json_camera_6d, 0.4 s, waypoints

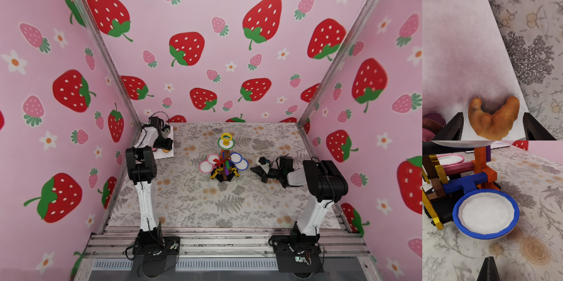R 235 165 965, -83 -8 56, 44 -71 55, 0. L -281 43 1062, 9 41 91, 97 16 -16, 66. Camera 886, -1 -63 -78
{"right": {"position": [0.235, 0.165, 0.965], "rotation": [-0.349, -0.703, -0.620, 0.443, -0.707, 0.551], "gripper": 0.000}, "left": {"position": [-0.281, 0.043, 1.062], "rotation": [0.212, -0.900, 0.382, 0.973, 0.159, -0.165], "gripper": 0.066}}

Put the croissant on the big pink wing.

{"right": {"position": [0.235, 0.165, 0.965], "rotation": [-0.349, -0.702, -0.621, 0.442, -0.707, 0.552], "gripper": 0.000}, "left": {"position": [-0.282, 0.051, 1.072], "rotation": [0.196, -0.897, 0.397, 0.979, 0.153, -0.137], "gripper": 0.065}}
